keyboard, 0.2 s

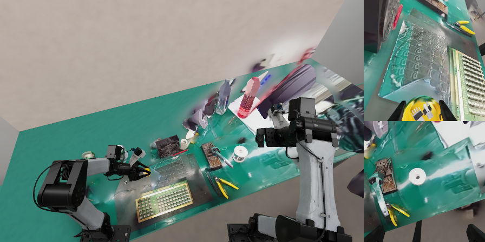R 324 559 376, 0 87 48, 100 0 1, 95. L -194 822 370, 84 52 13, 40 -44 -80, 39. Camera 876, -2 76 65, 100 2 0

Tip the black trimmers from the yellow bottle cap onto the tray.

L> d10 r2 w2 k13 q10 j2 x4
